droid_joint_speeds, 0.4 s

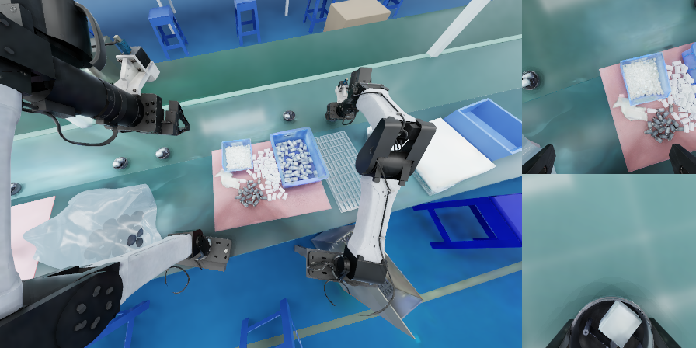R joints -2 151 133 -42 -4 -7, 623 -244 27, 50 5 -87, 10 -100 0, 60. L joints 12 78 97 -84 6 10, 275 273 307, 44 -1 -90, 1 -100 1, 95. Camera 64 8 572, 38 9 -92, 12 -99 -5

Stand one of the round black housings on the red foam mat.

[-0.02, -0.72, -0.58, -0.07, -0.15, -0.22, 0.80, 0.00, 0.00, 0.00, 0.00, 0.00, 0.00, 0.00]
